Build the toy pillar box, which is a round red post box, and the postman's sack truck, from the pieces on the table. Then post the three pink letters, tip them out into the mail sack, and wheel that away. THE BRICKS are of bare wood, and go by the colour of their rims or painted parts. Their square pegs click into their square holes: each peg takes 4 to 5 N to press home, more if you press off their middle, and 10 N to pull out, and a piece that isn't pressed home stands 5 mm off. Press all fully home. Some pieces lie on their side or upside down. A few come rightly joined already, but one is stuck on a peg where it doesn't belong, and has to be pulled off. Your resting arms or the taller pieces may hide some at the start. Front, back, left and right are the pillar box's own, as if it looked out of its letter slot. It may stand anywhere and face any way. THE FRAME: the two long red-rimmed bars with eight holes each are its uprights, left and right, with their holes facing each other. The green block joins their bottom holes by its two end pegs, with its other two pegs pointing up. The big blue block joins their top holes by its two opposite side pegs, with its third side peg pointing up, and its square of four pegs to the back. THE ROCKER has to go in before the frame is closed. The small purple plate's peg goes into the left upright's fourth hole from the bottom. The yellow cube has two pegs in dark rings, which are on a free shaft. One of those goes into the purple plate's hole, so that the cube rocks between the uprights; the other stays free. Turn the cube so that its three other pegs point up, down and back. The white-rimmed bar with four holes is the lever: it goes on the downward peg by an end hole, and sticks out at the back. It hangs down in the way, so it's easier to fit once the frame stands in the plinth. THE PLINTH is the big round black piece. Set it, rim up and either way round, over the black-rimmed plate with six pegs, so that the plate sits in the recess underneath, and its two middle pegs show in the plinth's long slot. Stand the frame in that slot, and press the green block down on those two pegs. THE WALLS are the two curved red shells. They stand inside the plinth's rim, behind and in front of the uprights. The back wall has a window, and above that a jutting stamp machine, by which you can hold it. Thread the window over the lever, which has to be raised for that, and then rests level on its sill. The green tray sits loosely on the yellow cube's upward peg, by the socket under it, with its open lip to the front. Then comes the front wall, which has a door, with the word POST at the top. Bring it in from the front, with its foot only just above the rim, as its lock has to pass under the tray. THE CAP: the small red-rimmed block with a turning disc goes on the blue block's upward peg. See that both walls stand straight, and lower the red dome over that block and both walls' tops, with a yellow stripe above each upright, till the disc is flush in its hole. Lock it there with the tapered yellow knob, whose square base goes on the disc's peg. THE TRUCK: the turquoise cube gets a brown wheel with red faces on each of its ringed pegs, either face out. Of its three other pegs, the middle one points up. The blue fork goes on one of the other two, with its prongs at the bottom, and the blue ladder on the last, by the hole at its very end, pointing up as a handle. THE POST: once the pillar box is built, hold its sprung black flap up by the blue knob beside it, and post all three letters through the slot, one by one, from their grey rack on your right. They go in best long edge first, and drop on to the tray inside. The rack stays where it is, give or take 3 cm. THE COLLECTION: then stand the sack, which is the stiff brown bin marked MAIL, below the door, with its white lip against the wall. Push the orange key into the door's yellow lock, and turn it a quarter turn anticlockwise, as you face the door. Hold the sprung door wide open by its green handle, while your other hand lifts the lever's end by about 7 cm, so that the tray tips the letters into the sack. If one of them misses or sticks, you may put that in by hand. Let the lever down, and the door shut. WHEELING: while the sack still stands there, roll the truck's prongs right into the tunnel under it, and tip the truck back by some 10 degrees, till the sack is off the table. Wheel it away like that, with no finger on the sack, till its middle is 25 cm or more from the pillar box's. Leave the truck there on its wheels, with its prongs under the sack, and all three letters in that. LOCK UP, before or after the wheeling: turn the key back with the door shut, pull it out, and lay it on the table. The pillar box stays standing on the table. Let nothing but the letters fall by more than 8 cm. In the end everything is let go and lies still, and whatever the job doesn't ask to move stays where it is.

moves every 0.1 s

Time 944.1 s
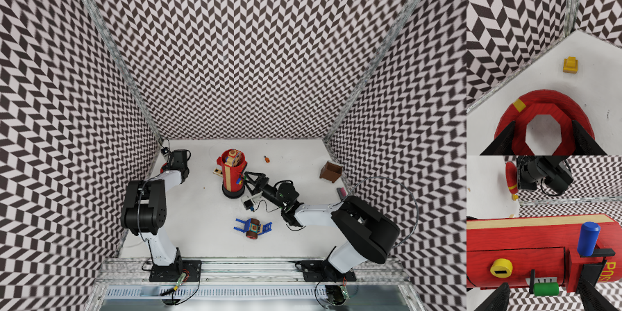C551 R510656342421500562500400500071 L409680375438554557570506571055

R505500496 L541430508499526508490
R508500493 L548419502499531511490
R510496492 L554410497499535513490
R513490490 L558407487500538516490
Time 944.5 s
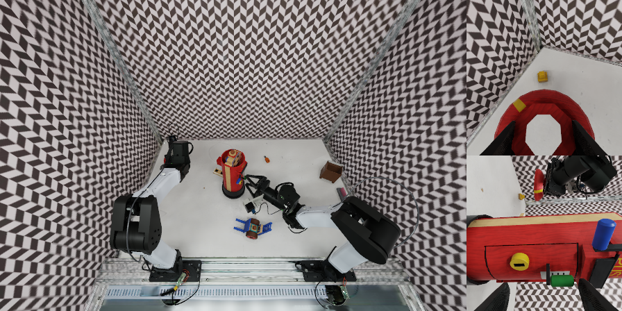C551 R512660340421504562497400503071 L424657377455551573588515544055

R514485489503500502500 L558407479500539518490
R516484486503499502500 L556413468501540520490
R517486484503499502500 L554416461502540521490
R521487482 L551421452505539523490
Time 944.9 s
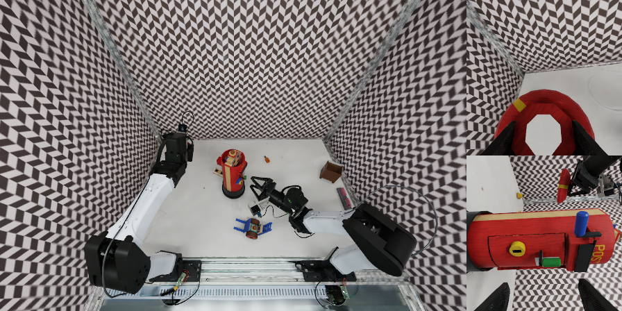C551 R518658336422502562499400502071 L441630368478544587594532508055

R523486481 L549423445507539524490
R526480479 L545427437510538524490
R528476477 L541430431512537525490
R524471479495501502500 L536436424514536525490
